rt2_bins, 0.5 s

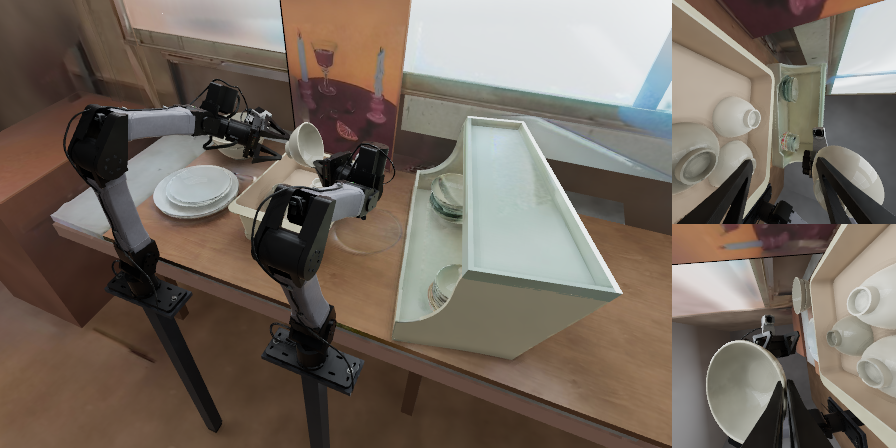R 345 -89 262, 44 89 -14, -12 -10 -99, 6. L 405 52 244, 41 -82 -40, 6 -41 91, 70. Camera -409 -481 850, 67 31 -68, 41 -91 -1

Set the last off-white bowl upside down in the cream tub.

0 146 159 119 161 131 129 255 124 139 141 89 131 131 60
